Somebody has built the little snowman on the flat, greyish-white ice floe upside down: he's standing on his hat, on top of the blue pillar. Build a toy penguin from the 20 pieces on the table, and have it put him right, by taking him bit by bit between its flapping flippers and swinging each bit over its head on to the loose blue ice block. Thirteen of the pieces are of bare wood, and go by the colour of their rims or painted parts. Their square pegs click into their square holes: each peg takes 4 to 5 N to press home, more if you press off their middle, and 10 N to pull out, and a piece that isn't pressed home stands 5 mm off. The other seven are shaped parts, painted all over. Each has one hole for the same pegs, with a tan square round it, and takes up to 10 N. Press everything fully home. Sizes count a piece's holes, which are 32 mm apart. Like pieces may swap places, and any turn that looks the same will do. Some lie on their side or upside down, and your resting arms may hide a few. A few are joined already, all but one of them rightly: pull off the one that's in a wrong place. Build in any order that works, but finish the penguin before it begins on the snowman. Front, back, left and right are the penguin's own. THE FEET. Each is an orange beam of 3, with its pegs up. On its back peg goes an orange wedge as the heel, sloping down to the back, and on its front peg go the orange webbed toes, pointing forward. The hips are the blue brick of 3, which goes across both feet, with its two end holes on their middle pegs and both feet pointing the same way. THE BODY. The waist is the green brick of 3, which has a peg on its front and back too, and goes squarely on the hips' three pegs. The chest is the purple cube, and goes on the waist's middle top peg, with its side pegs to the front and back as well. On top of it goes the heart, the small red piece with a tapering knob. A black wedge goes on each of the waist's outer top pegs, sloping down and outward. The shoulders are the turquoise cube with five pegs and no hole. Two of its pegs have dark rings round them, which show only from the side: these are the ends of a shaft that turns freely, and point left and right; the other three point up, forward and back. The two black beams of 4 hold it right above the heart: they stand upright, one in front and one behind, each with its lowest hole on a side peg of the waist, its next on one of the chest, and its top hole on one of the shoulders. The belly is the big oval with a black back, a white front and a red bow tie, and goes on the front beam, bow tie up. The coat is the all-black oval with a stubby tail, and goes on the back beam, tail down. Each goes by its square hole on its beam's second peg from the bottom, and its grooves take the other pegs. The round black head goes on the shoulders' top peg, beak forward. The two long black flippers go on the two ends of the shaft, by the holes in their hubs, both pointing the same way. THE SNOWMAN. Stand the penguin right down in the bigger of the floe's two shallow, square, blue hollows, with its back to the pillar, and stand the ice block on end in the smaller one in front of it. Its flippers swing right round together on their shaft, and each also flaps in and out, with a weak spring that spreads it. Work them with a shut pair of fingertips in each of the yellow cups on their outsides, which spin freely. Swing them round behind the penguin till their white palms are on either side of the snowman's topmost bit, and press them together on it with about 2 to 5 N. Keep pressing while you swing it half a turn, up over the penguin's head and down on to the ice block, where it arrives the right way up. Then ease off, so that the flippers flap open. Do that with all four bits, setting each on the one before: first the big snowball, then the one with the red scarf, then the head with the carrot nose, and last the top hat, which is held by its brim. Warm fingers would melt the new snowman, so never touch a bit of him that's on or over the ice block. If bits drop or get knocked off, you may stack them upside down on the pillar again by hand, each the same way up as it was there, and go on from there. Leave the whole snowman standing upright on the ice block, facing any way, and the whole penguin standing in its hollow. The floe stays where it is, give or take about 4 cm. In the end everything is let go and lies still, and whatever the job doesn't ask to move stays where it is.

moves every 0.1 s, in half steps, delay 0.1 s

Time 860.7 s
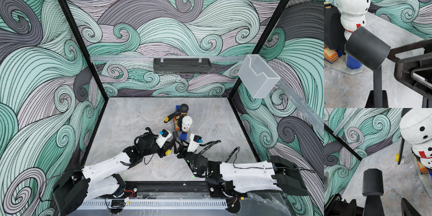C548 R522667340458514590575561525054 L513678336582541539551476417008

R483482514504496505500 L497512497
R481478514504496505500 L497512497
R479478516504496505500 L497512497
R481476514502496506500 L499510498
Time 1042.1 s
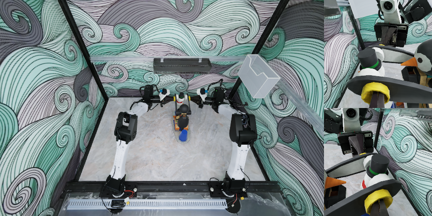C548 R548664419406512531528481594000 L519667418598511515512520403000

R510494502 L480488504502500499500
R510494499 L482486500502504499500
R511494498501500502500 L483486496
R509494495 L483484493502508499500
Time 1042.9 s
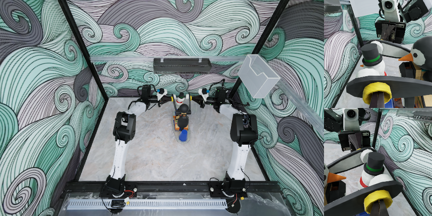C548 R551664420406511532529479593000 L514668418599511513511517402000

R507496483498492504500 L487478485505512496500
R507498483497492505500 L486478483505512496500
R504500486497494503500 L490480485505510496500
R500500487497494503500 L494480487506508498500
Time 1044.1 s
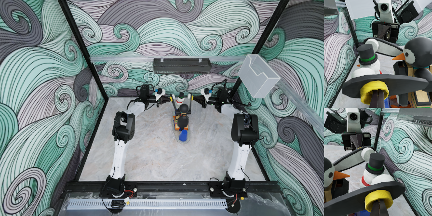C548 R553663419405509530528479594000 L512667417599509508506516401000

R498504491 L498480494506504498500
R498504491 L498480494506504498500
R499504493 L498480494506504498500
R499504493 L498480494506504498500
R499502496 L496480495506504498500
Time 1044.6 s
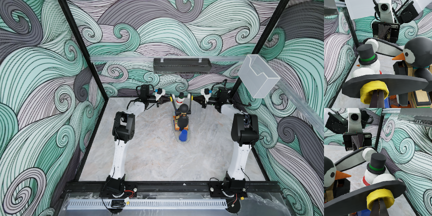C548 R553663418405509529527480594000 L512667417599509508506516401000

R500502497 L498480494506504498500
L498480494506504498500
L498480494506504498500
L498480494506504498500
L496472493510506496500
L495466491513506497500
L495466494513504497500
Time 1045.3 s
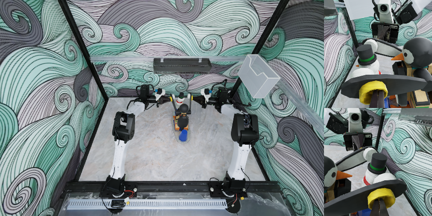C548 R553663418405509528526480594000 L512667416599509507505516401000

L496468495511504498500
L499476498509502498500
L500484500507500499500
L500488503504498499500
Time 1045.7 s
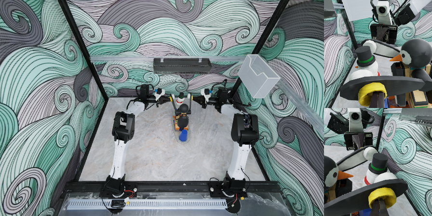C548 R553663418404509528526481595000 L512667416599508506504517401000

L500488503
L500488503
L500488503506498500500
L500488503506498500500
L497488503506498500500
L497488503
L497488503
L500488503
L500488503
L500488503
L500488503
L500488503
L500488503
R501506502498502501500 L499496511
R501516504496502501500 L500506518
R502522509 L501520520
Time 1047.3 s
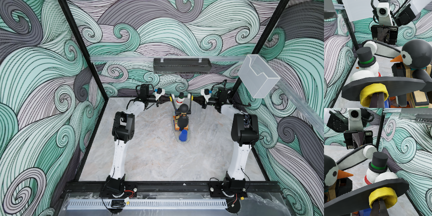C548 R553664418405509528526481595000 L512665416599508506505518402000

R502526514496500501500 L500540518497498500500
R502540517493500501500 L499566520490498501500
R503554521490500501500 L497584524487498503500
R503564519486500502500 L496600522483498504500
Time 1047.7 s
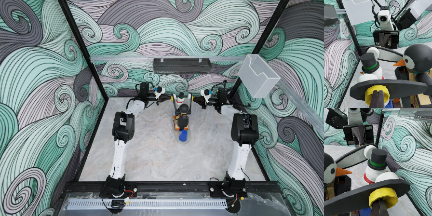C548 R554666419405509529527483595000 L512663417599508507505521402000

R500564513486498502500 L493606519480498504500
R498562507486498502500 L492608512477498504500
R498562504486498502500 L494608508476498505500
R499566498483500502500 L494610502476498505500
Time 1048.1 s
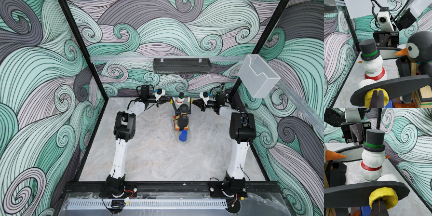C548 R554675420405511530528489595000 L512671419599509507505517402000

R499570493480500501500 L495612497474498507500
R498568489480500501500 L495612491474498507500
R497564484481498503500 L496608490474498507500
R500556479481500503500 L494602484474496507500
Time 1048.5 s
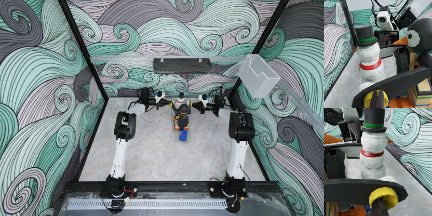C548 R555682419406514530530496595000 L512677418599511506505510401000

R503548473483500502500 L494594478472494508500
R509542468483502502500 L492592470472492511500
R514534467486506499500 L491576465475488511500
R515526463487506498500 L490556461479486513500
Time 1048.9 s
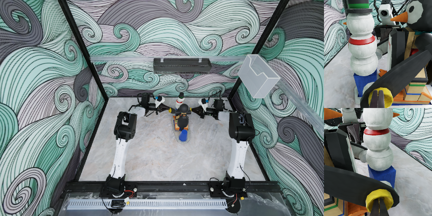C548 R556690415406517530531506595000 L511688414599515507507500400000

R518512463490508498500 L490538461484486512500
R519500467493510495500 L494528463488488510500
R517500464493510495500 L499530459487490509500
R512502465495506497500 L503532458487494506500
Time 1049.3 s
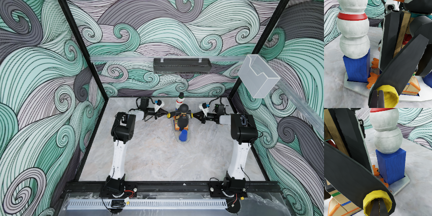C548 R558697407408522532535516592000 L508694407597523512514490402000

R512502465494504500500 L505530456487498506500
R514500470496504498500 L503526461488500505500
R512496471497504500500 L501520462490500504500
R510494475 L503520463489500502500
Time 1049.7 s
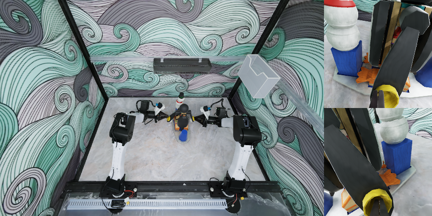C548 R560698400409524533538521590000 L508696401596526512516486402000

R509492479500502500500 L501520465490500501500
R508492485 L504520470491500502500
R507492486500500500500 L502518475493500501500
R505494490 L504516483493500501500
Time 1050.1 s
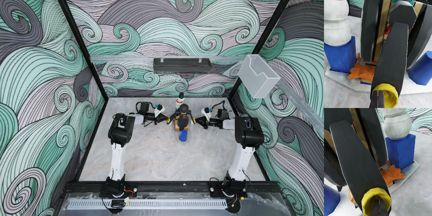C548 R561699397409525533539523589000 L508697397595528511516483403000

R503496495 L504518486493500501500
R507490496503500500500 L500512487
R511486498504502499500 L494506487494498500500
R511488498 L495508488
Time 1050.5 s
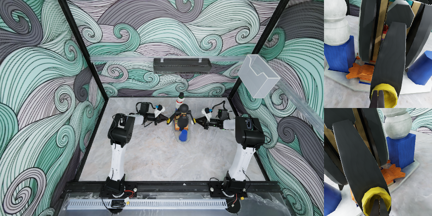C548 R561698396409525534539523589000 L508697396595528511516483403000

R507492499 L496514493
R503498500 L499516496
R502498499 L498516494
L498518494
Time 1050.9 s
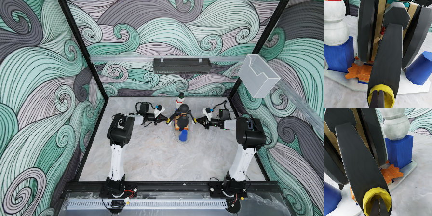C548 R562697396410525535540522589000 L508696395595528511516483403000

L499518496
L500518494
L500518494
L500516494
L498516494
L498518494
L498518494
